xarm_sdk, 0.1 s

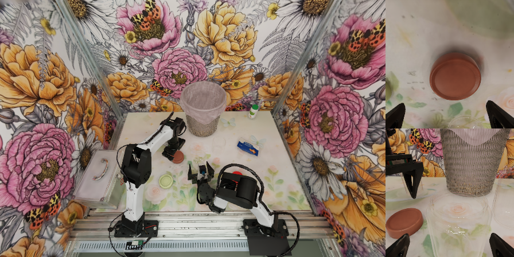R 287 4 80, 99 15 -3, 15 -99 -5, 95. L 367 139 76, -1 0 -100, 86 -51 -1, 95. Camera -109 30 909, 62 1 -78, -1 -100 -1
right.set_servo_cartesian([287.0, 4.2, 79.8, -123.2, -86.8, -47.9])
right.set_gripper_position(845)
left.set_servo_cartesian([367.2, 139.3, 75.8, -179.7, 0.2, 59.5])
left.set_gripper_position(843)

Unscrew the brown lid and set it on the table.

right.set_servo_cartesian([275.0, -7.6, 74.7, -194.7, -84.9, 21.7])
right.set_gripper_position(850)
left.set_gripper_position(850)
